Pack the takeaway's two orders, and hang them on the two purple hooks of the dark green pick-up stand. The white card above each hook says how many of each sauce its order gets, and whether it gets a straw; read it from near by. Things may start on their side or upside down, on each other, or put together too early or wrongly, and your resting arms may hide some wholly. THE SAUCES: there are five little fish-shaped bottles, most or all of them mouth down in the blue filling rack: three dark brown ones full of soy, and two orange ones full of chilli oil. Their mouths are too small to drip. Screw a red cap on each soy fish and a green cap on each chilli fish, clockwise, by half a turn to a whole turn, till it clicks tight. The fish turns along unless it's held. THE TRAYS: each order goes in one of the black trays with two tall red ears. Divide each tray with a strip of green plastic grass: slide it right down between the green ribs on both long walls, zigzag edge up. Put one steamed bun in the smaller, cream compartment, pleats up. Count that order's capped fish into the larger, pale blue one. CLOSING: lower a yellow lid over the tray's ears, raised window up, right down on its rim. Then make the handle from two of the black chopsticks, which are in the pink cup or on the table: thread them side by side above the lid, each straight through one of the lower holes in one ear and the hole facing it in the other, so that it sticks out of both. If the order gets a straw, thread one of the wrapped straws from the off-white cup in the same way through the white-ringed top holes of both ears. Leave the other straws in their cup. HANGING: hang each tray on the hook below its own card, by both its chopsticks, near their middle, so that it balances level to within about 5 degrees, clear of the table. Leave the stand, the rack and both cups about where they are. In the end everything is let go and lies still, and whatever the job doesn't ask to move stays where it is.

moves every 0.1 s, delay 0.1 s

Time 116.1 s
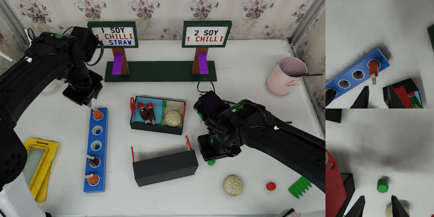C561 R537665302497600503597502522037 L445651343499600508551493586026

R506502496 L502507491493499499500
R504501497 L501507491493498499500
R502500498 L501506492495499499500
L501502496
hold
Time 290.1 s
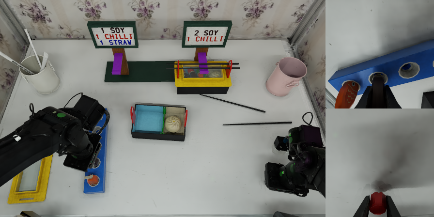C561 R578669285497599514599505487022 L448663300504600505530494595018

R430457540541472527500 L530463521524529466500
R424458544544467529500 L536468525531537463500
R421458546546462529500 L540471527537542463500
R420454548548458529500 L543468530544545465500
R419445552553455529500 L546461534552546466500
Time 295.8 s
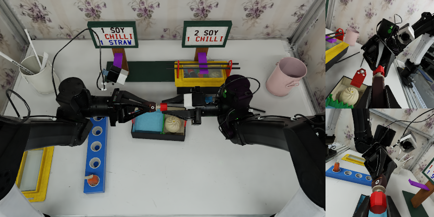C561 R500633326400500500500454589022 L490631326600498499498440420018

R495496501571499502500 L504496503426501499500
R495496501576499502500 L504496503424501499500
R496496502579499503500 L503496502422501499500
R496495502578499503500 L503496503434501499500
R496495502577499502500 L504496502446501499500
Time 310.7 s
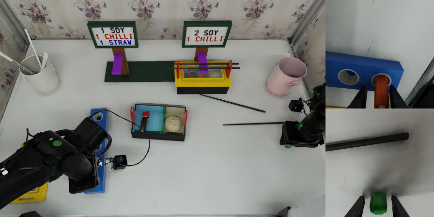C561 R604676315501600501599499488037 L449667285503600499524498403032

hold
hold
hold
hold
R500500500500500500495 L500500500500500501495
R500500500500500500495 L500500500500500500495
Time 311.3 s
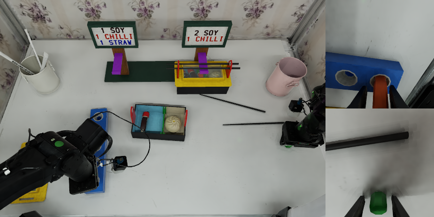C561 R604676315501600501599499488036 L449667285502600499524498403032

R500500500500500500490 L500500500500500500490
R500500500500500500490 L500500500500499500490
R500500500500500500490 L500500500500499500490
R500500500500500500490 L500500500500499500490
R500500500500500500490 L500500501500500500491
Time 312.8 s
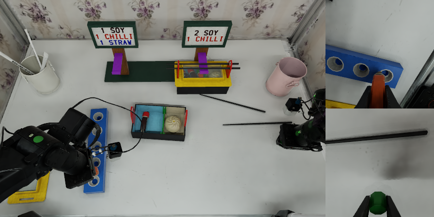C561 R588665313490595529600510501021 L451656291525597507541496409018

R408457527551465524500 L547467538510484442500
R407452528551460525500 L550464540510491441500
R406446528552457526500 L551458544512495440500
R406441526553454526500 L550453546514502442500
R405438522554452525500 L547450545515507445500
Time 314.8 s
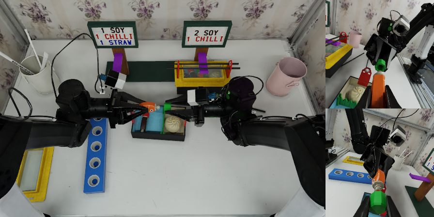C561 R502633326400499502503473596021 L489633327600499500500466406018

R497494499503498501500 L501492499505501499500
R499498499 L501495499503501499500
L500497499
L500497500
hold
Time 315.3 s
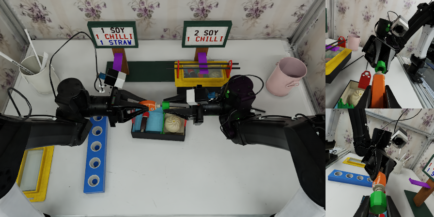C561 R501631326400498500501470596021 L490631326600497498498471404018

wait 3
R500502501
R499502502500501501500
R499502502
hold
hold
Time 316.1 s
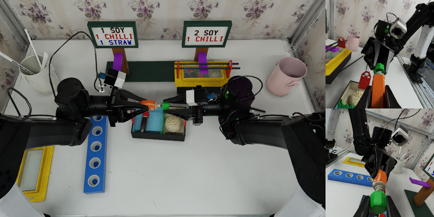C561 R501632326400497500501470595021 L490631326600497498498471404018

hold
hold
hold
hold
hold
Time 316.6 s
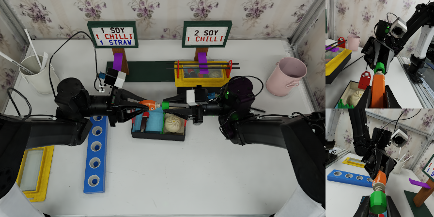C561 R501631326400497500501470595021 L490631326600497498498471404018

hold
hold
L501501500
R498500500 L503501500
R496499500500501499500 L504501500
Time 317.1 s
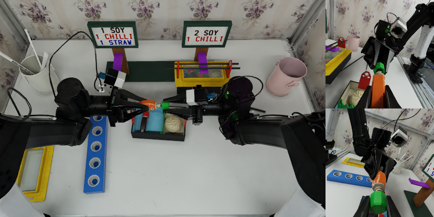C561 R501631326400497501502470595021 L490631326600497498498471404018

R493499500505501499500 L505501499487500500500
R493499500510501499500 L505501500475500500500
R494498501528501500500 L504501500455500500500
R493498499544500500500 L504500500441501499500
R494497498561500500500 L504500499430501499500
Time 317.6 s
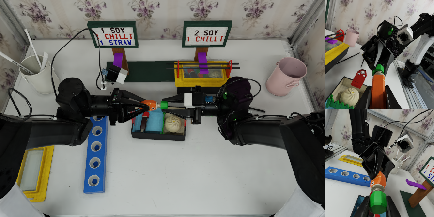C561 R500632327400497503504454589021 L490631326600497499498441420018

R494497497571499500500 L504499499425501499500
R494497497576499500500 L504498499423501499500
R495497499579500500500 L504498499422501498500
R495497498579500500500 L504498498433501498500
R495496498577499500500 L504497498445501498500
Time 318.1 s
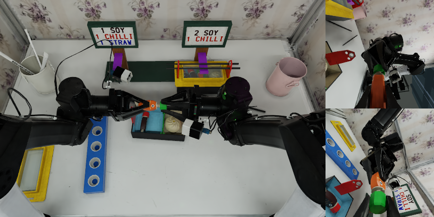C561 R500633327400498501502403522022 L490631328600498502498400497018

R496496498550499500500 L504497499483501499500
R496496498524498500500 L504497499516501500500
R497496499486498500500 L504497499546500500500
R497496499459498500500 L504498499564500501500
R497496498438497500500 L504498499575499501500
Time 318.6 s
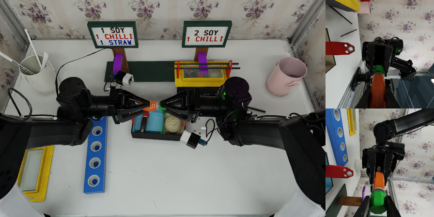C561 R499633327400498501502400507022 L491631327600498501498402480018

R497496498428497500500 L503498499581499501500
R497496498422497500500 L503498499584499501500
R497496499420497500500 L503498499585499501500
R497496499418497500500 L502498499586499501500
R498497499417497500500 L502498499587499501500
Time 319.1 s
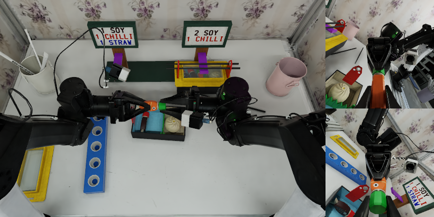C561 R499632327400498502503437578022 L491631326600498499498451413018

R498497499417497500500 L502498499587499501500
R498497499417497500500 L502499499587499501500
R498497500417498500500 L502499499586499501500
R499498500417498500500 L502499499586499501500
R499498501412498500500 L502499500591498501500
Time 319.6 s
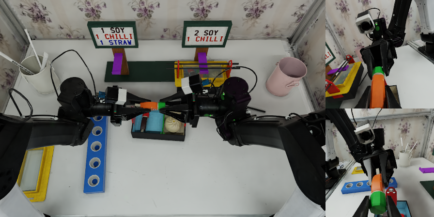C561 R499631326400498503502523597023 L491632326600500497497540408019

R499499501408498499505 L502499500595498501500
R498500501409498499500 L501498501589498500500
R498501500408497499500 L501498501585498500500
R498501499425497499500 L501498501564499500500
R499501498439497499500 L501499501546499500500
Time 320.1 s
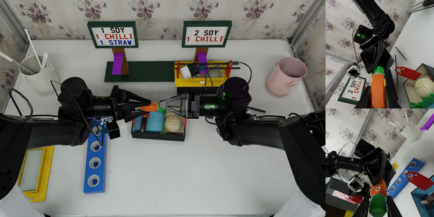C561 R499631328400499506501593536022 L491633326600501497498597474018

R498501497461497499500 L501499501528499500500
R498500496474497499500 L501499501519499500500
R498500496483497499500 L501499501514499500500
R499499496488497500500 L501499501511499499500
R499499496491497500500 L501499501509499499500
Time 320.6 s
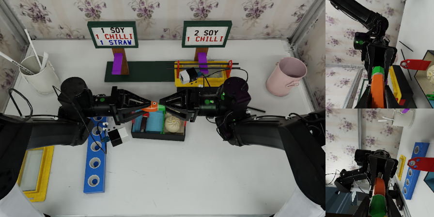C561 R499631328400500506500600508023 L491633326600502498498600491018

R499498496493497500500 L501499501507499499500
R498499495496497500500 L501499501505500499500
R499499495498497500500 L501500501503500500500
R499499496500497499500
R499499496501497499500
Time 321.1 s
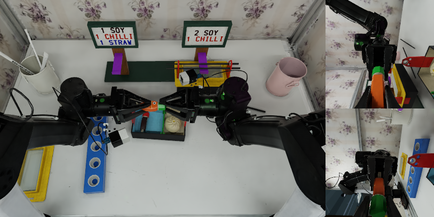C561 R499631328400500506500600501022 L491633327600501498499600499018

R499499496502497500500
R499499496502498500500
R499499496503498500500
R499499496503498500500
R499499496502498500516
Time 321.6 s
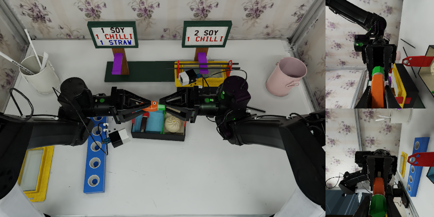C561 R498631328400501505501600500022 L491633327600501498499600500018

R499499497502498500516
R500499500502500500510
R504497509503505501500 L497505499496499500500
R504497511503506501500 L497505499496499500500
R504497511503506501500 L498505499496500500500
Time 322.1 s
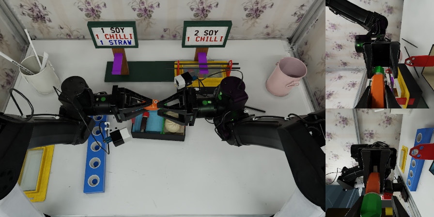C561 R497631324400501498501600500037 L492631327600501498499600501018

R513498509502505501500 L499503499487496501500
R521498508502504501500 L500502500478492502500
R537499504504508499500 L500497502461484502500
R547500498506511497500 L501488504449477502500
R549501490512517491500 L501485505441472501500
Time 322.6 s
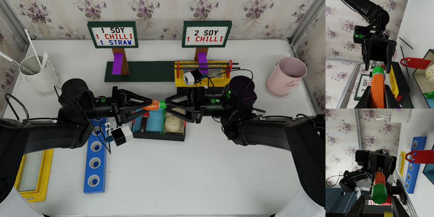C561 R509630326401502510503600506037 L493629327599505513500594467018

R546504488516523485500 L500490508436468500500
R544510487517525475500 L498501511433464500500
R545518491516527468500 L496508512433461500500
R547527493512524459500 L495513514436456499500
R550538492507523453500 L493515514440452499500
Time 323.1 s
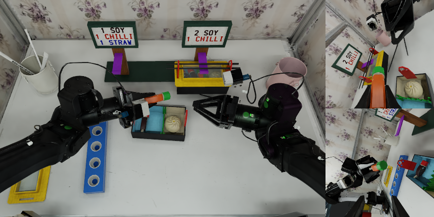C561 R524622321410516540530591530037 L495625328589524540522554419018

R552541490503516446500 L491528513444446498500
R554538487502511442500 L488538513448441498500
R557535484499503437500 L485548513457436498500
R558536479495497435500 L483556515465431498500
R557533476491490436500 L481559515478431498500
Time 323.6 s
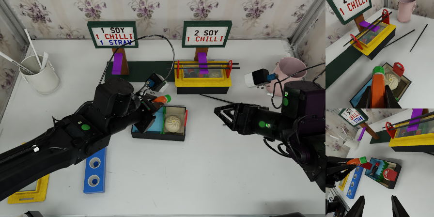C561 R541626319444559558582548531037 L499639331553558562574504433018

R556532475488486438500 L480554515490431497500
R542528476486486452500 L480544514500445497500
R531523478487489465500 L483536514506460496500
R520517483490493479500 L485526511508475496500
R512511489493496488500 L491522511508485496500
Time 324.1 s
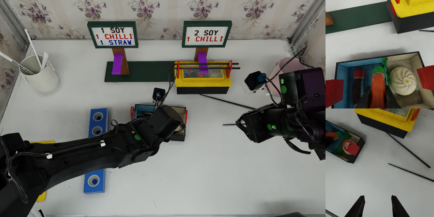C561 R555633314477586545591502541037 L496662333510566574599502485018

R505507493495498494500 L494517507506492497500
R502504496496500497500 L497513505504496498500
R500503498497500498500 L498505504504497499500
R500503498497500499500 L499500504503498500500
R499503499 L498500503
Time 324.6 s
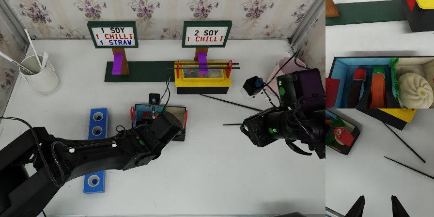C561 R557634312481589543590499543037 L495667335507563577600499491018

R500502499 L497500502
L497501501
L497501501
L498501501
L498501501
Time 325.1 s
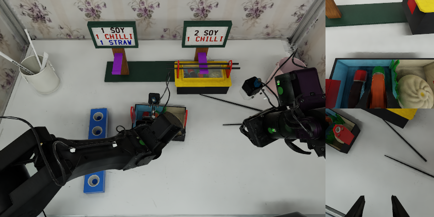C561 R557634312481589541590499543037 L494667335506562578600500492018

hold
hold
hold
hold
R499500500500500500495 L500500499500501500514
R499500500500500500495 L500500499500501500508
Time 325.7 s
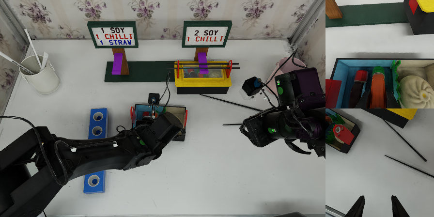C561 R557634312481589541590499543036 L494667336506562578600500493021

R499500500500500500490
R500500500500501500491
R500500500500501500494
hold
hold
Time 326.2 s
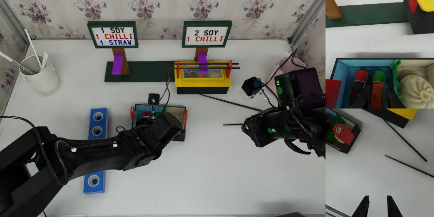C561 R556634312481589541590499543024 L494667335506562578600501492026

hold
hold
R508507509499495497500 L501493497
R516513517498489494500 L501487494
R532526534495478490500 L499472488
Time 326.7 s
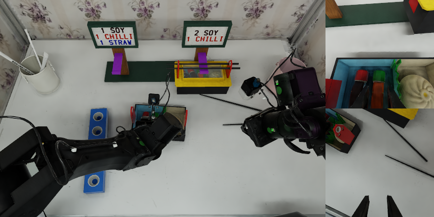C561 R559638314483591537589498546024 L494667335505563578600502492026

R543533547494469488500 L499457483
R547538554495461489500 L492445480499499499500
R546539555496455492500 L483442479497497500500
R544537553497452496500 L458458477491495504500
R544536551498452499500 L436476473485494508500
